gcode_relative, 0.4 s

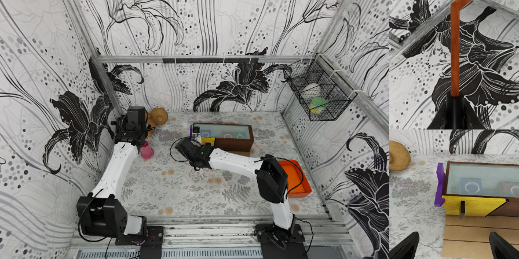R 370 54 168, 82 -3 -57, -4 -100 0, 88. L 382 398 329, 62 71 -34, -65 22 -73, 17. Camera -146 69 908, 64 -1 -77, -2 -100 0

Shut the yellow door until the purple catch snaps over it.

T1 G91 G1 X0.0 Y0.0 Z0.0 A0.0 B0.0 C0.0 S89.0
T2 G91 G1 X-18.8 Y-5.1 Z-20.3 A0.3 B-3.8 C-0.1 S0.0
